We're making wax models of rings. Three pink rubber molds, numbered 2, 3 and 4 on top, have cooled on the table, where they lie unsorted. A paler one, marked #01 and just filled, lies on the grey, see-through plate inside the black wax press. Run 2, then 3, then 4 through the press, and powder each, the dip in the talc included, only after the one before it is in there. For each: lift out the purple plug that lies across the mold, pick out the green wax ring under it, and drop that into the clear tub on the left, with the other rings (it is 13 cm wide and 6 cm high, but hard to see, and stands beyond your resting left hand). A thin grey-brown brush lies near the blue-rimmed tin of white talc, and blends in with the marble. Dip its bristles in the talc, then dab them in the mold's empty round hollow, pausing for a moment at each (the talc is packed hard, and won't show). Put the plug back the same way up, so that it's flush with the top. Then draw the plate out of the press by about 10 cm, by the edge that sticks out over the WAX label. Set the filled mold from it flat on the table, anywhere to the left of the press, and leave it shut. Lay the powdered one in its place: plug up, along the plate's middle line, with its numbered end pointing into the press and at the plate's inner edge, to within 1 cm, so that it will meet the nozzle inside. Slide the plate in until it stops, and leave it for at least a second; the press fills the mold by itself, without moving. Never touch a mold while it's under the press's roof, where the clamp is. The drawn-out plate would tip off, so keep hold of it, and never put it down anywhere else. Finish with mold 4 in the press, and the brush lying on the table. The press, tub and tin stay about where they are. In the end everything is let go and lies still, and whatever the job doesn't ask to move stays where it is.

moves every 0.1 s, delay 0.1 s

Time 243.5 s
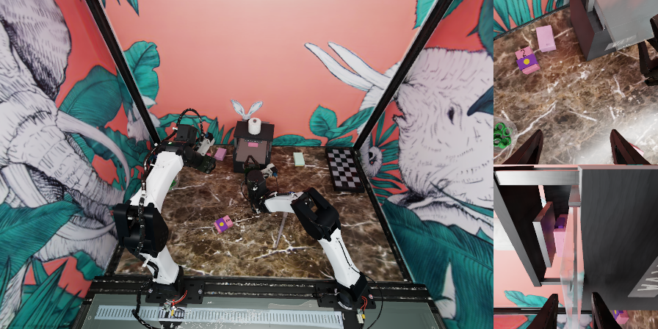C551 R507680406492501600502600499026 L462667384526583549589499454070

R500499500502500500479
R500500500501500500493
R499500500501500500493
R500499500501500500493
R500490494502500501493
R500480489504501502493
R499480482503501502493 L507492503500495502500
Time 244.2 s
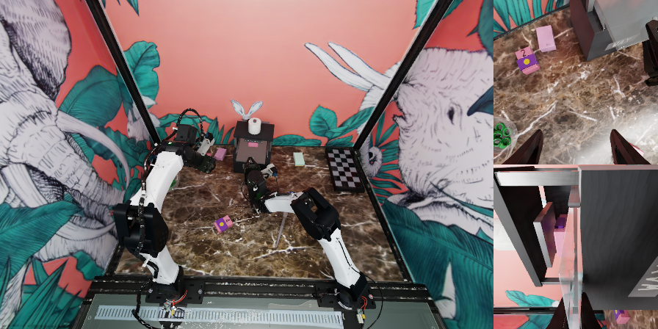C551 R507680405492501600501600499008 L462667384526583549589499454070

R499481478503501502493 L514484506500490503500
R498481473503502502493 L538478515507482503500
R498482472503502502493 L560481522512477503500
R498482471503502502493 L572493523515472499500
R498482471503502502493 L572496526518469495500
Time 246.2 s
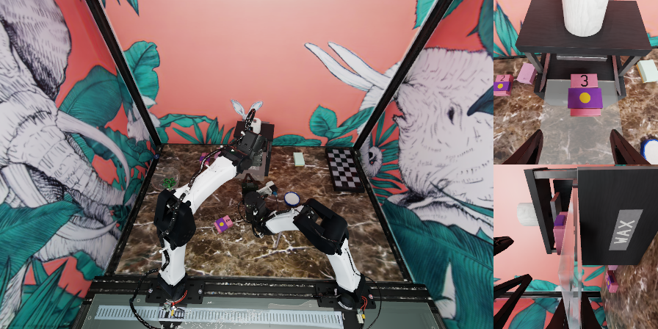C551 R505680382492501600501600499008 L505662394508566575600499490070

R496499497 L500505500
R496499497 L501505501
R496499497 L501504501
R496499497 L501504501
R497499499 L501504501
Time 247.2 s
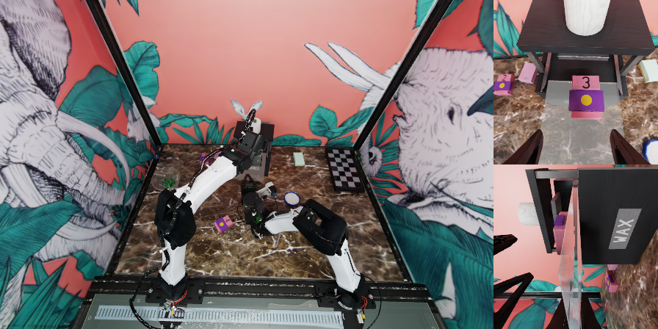C551 R504680381493501600501600499008 L505662394507566575600500491070

R498500501 L501503500
L501503500
L501503500
L501503500
hold
hold
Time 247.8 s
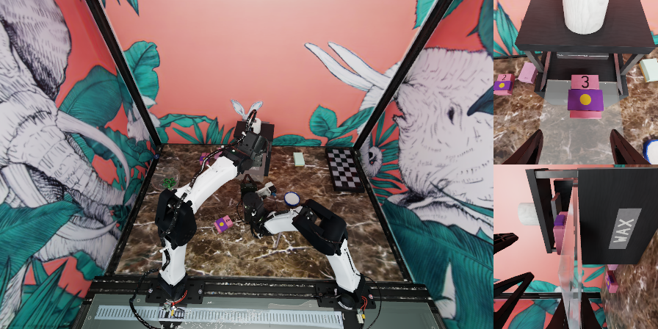C551 R504680381494501600501600499008 L505663394507566575600500491070

hold
hold
R500500500 L503515506500501501500
L506529511499502501500
L507536513
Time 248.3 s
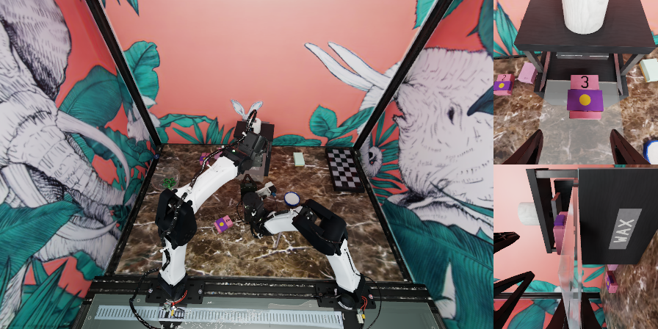C551 R504680381494501600501600499008 L505664394507566575600500491070

L506537512499503501500
L505529510
L505520509501503499500
L504516509502502498500
L503516508
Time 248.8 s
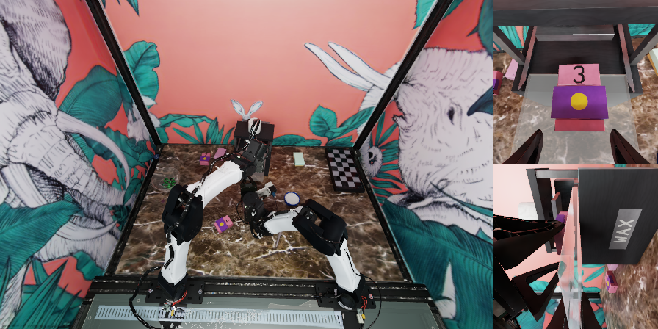C551 R504680381494501600501600499008 L508676398506567574599502489070

L501514505
L500510504
L499502501
L499494498500501499500
L498494498
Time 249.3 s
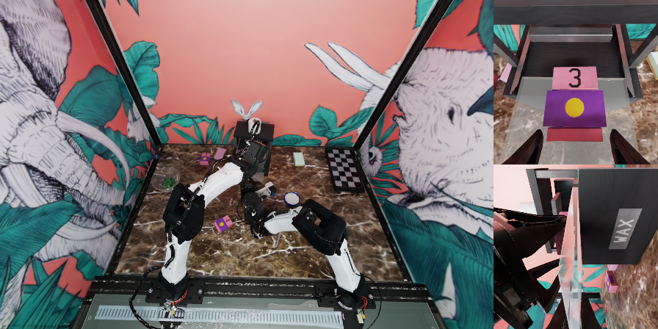C551 R504680381494501600501600499008 L509677399507565575599501489070

L498495498
L498495499
L498495498
L498494498
L498495498
L498495498
L498495498
L498495498
L498495498
L499495498
L499495498
L499495498
L499497499500500499460
L500500500500500500460
L499500500500500500460
L499500501500500500460
L497476498504500499460
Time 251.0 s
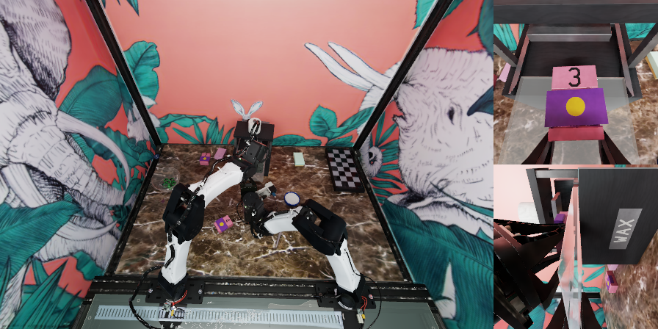C551 R504680381493501600501600499008 L509677399508566575599501489046

L495453494508499498460
L490441493509499498490
L485432494511499497490
L477444500511501496490
L471463504508503497490
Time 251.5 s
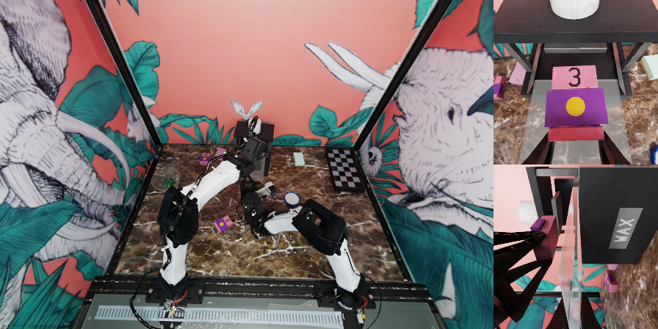C551 R504680381493501600502600499008 L507668396509564577599501488046

L458480511505504498490
L453490515504505499490
L453494517505507498490
L455492517507508498490
L462506520506509498490
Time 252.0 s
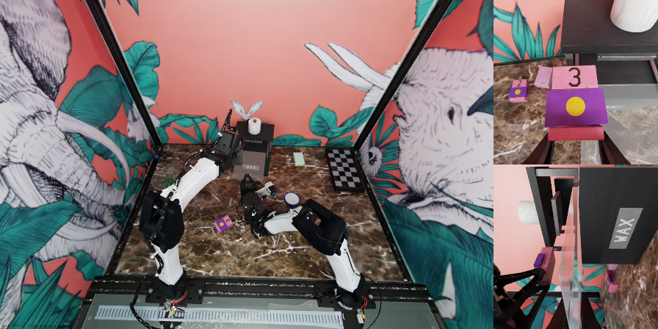C551 R504680381493501600502600499008 L486666399510565576599501487046

L468522523505510498490
L475532522505510498490
L480538522506510498490
L487542522506509498490
L490546522506509499490
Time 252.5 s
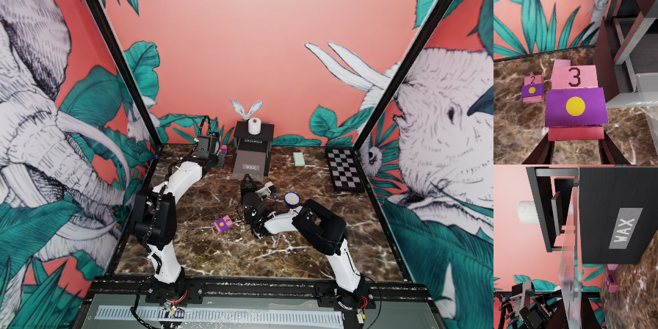C551 R504680381493501600502600499008 L469680404514566574598500481046

L492546521507508499490
L491545521507508498490
L492542519508506498490
L493538518508505498490
L497532515508505499490
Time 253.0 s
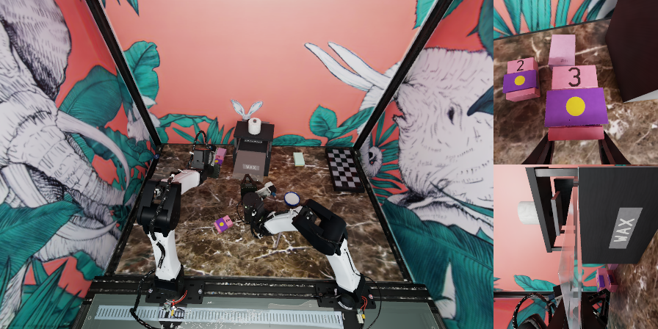C551 R504680381493501600501600499008 L463703408519568571597499475046

L501526514508504499490
L502521512507503499490
L502519510507502498490
L502518508506502498490
L501518506505501499490
